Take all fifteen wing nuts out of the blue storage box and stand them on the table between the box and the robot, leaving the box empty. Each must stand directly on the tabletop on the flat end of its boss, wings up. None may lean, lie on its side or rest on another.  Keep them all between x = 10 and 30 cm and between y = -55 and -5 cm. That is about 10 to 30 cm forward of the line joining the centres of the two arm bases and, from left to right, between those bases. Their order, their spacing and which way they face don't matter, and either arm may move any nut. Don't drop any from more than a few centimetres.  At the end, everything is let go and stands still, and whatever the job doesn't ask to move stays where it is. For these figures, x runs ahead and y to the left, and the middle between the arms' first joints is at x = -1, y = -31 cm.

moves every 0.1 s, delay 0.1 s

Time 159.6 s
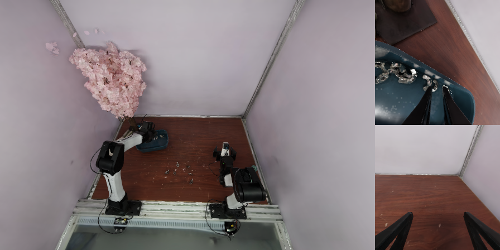C551 R563705366516522596599493485093 L428719404499578563568454558021

L496513499
L496513499
L496514498
L497515497
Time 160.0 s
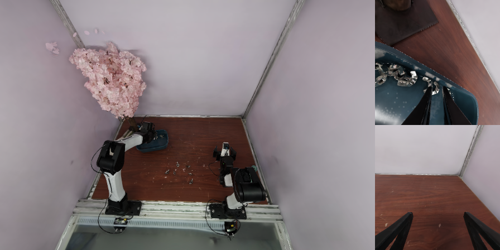C551 R563705366516522596599493485093 L428721404499577564567453558021

L498513496
L498512496
L498510496
L498508496
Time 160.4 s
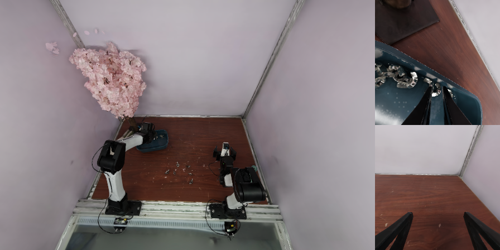C551 R563705366516522596599493485093 L428722405499577564567453557021

L498509496
L498509496
L498509496
L498509496
L498509495
L497509496
L498508496
L498506497
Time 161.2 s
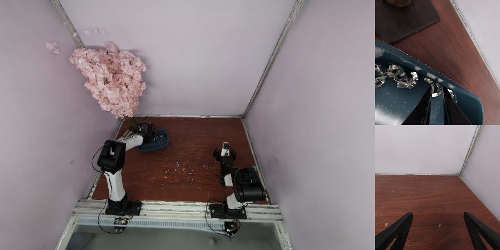C551 R563705366516522596599493485093 L427723404499577563567454558021

L498506497
L498505497
L498505497
L498505497
L499505497
L499505497
L498505497
L498505497
L499505497
L499505497
L499505497
L499505497
L499505497
L499507497
L499509498
L499509499
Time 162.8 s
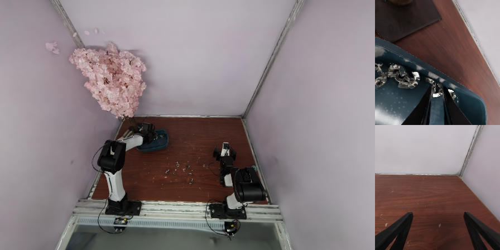C551 R563705366516522596599493485093 L427724404499578562568455558021

L499508501
L499507502
L499506502
L499506502
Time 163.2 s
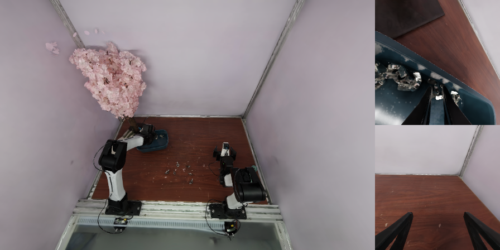C551 R563705366516522596599493485093 L427727404499578562568455558021

L500506501
L500505502
L500505501
L500503501
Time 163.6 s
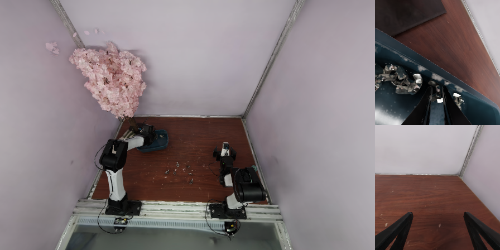C551 R563705366516522596599493485093 L427729404499578562568455558021

hold
hold
hold
hold
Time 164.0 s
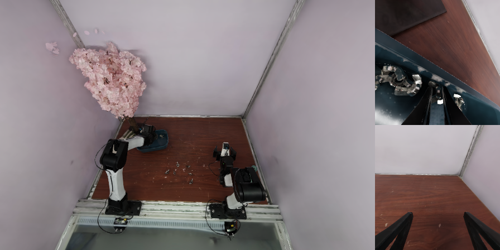C551 R563705366516522596599493485093 L427729404499578563568455558021

hold
L499501500500500500479
L499501500500500500479
L500502499499500500492
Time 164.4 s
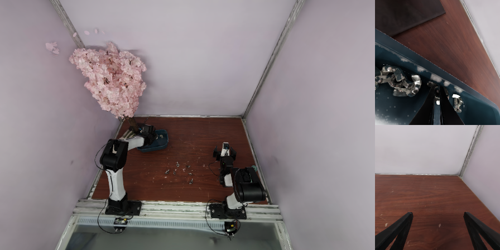C551 R563705366516522596599493485093 L427729405499577564568454558009

L500502498499500500492
L500502498499500500492
L500502498
L500502498
L499502498
L500502498
L500502498
L500502498
L500502498
L500502498
L500502498
L499502498
L499502498
L500502498
L500502498
L499502498
L500502498
L499502498
L500502498
L500502498
L499502498
L500502498
L500502498
L499502498
L499502498
L500502498
L500502498
L499496498
L500490498
L500482498
L500474498
L500464498
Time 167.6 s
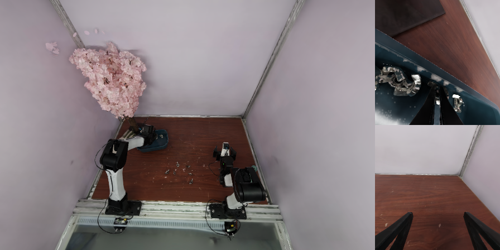C551 R563705366516522596599493485093 L427729404498578562568455558009

L500454500
L504443501503502501493
L508437501505504502493
L515441494505509506493
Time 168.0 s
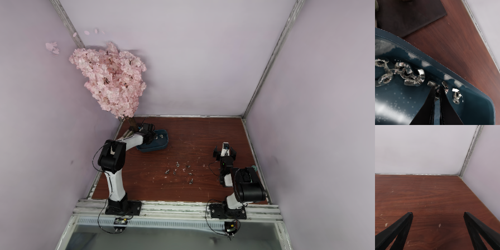C551 R563705366516522596599493485093 L426722402497581559569459560009

L520449487504513509493
L526456480503516512493
L529461477502518513493
L527465474502519515493
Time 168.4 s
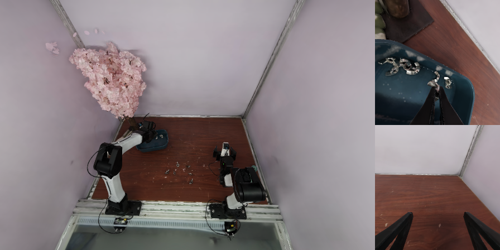C551 R563705366516522596599493485093 L433712397498580560580465549009

L524469473502519515493
L523471472502519516493
L523471473503519516493
L524471473503519516493
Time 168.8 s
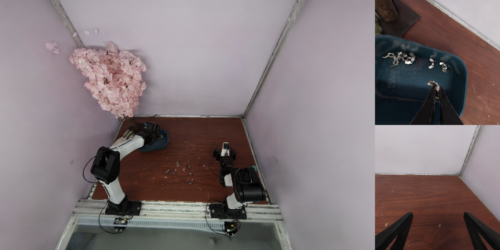C551 R563705366516522596599493485093 L440708389498580560592478532009

L524471473504519515493
L524473473504519515493
L523475472504519516493
L523478472505519516493
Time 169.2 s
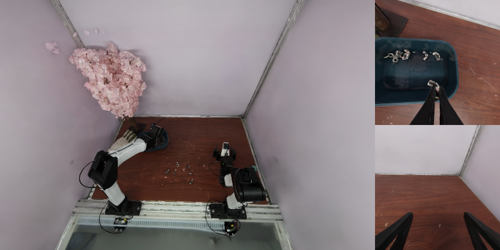C551 R563705366516522596599493485093 L448705380498580560599493512008

L523479472505519516493
L522481472505519516493
L523480474506519515493
L523482473506519515493
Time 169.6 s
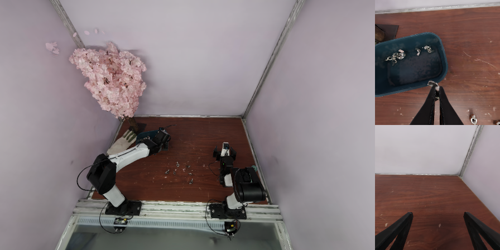C551 R563705366516522596599493485093 L457704371498579562599509491008

L523484473507518515493
L522487474507518515493
L522489475507518515493
L522489476508518514493
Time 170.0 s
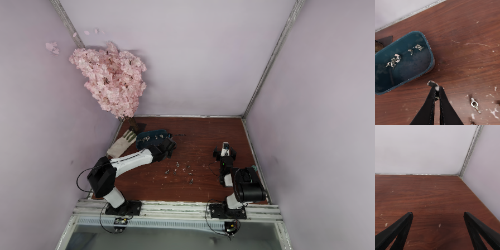C551 R563705366516522596599493485093 L464706361499577564592526471008

L523489477508517513493
L524491477509517512493
L525492479509517511493
L524497480509516511493
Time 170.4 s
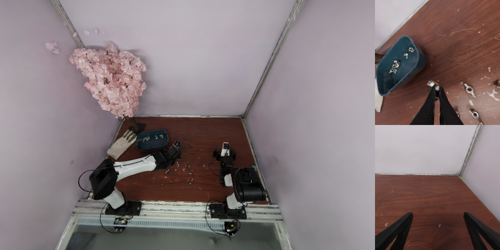C551 R563705366516522596599493485093 L471708352500574567580540455008

L525499481509516511493
L526503481509516511493
L526506480509516512493
L526507480509516511493
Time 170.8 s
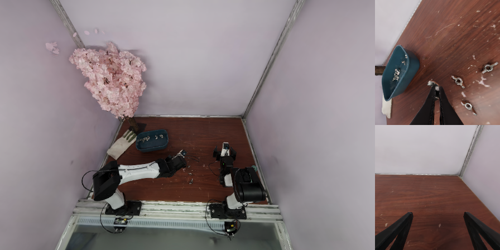C551 R563705366516522596599493485093 L478712344503571570564553444008

L526506481509515511493
L526506481509515510493
L526507481509514510493
L525508481509514509493
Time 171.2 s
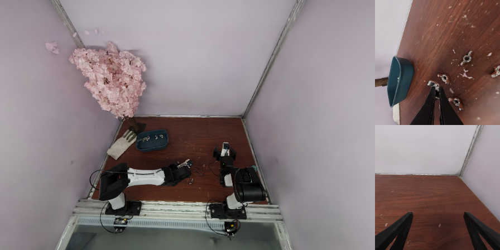C551 R563705366516522596599493485093 L485718336506568573545564438008

L525509482509514509493
L521510486509511507493
L518510489508508504493
L513504494506505501493
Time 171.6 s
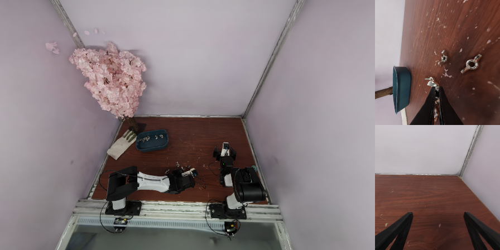C551 R563705366516522596599493485093 L490725330508564576528572436008

L510503498505503499493
L510501499504502497493
L509503499504501497493
L508503499503501497493
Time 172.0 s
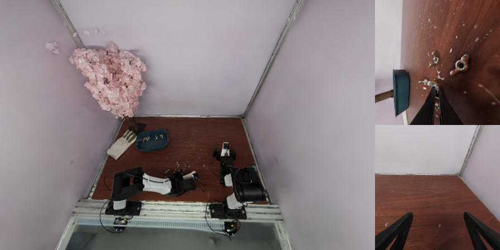C551 R563705366516522596599493485093 L490728330509563577525573437008

L508502499503500497493
L508501499503500497493
L507501498502500497493
L506504496
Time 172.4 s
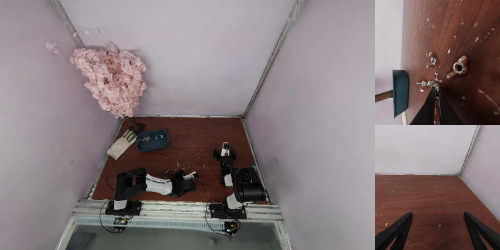C551 R563705366516522596599493485093 L491729331509561579526575439008

L506507496
L505507495
L504506494
L504506493497502499493
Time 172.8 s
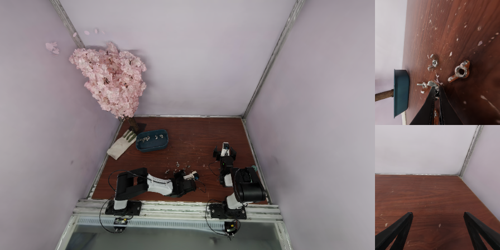C551 R563705366516522596599493485093 L492729331509559581528576441008

L503506493497502500493
L503507493497502500493
L503506493497502500493
L503506493497502500493
L503506493497502500493
L503506493497502500493
L503506493497502500493
L503506493497502500493
L503506494497502500493
L503505494497502500493
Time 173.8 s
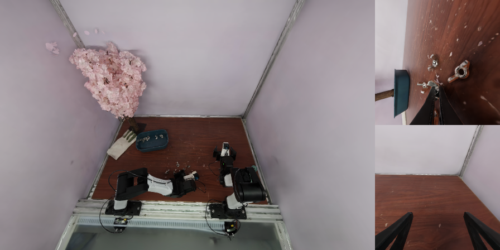C551 R563705366516522596599493485093 L492729331510558581528576442008

L502505495497502500493
L502505495497502500493
L502505495497502500514
L502505495497502500508
L502505496497501500506
L501505496497501500500
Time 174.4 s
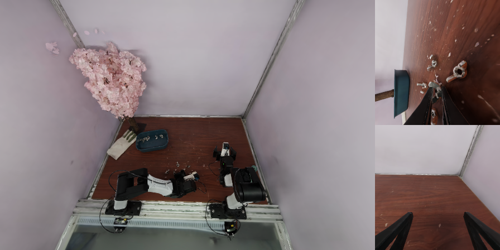C551 R563705366516522596599493485093 L492730331510558581528576441016

L501505497
L501505497
L501505497
L501505497
L501505497
L500500492
L500496486
L498488481
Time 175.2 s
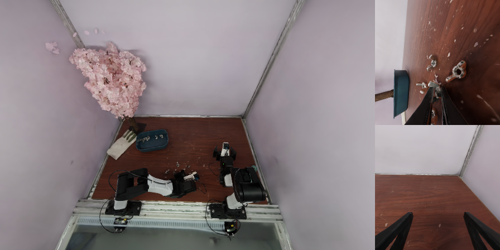C551 R563705366516522596599493485093 L492730330510558581528576441016

L496479478
L491470488497499502500
L487462501498497502500
L483456517500495503500
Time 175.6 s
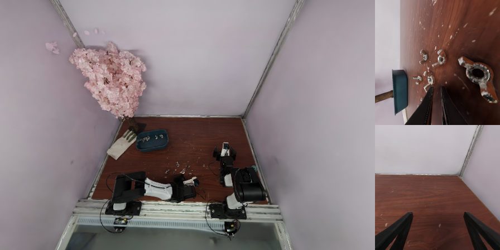C551 R563705366516522596599493485093 L490729322509564576520574435016

L482453524501494503500
L479455531501493504500
L476458531501494506500
L476459530501495507500
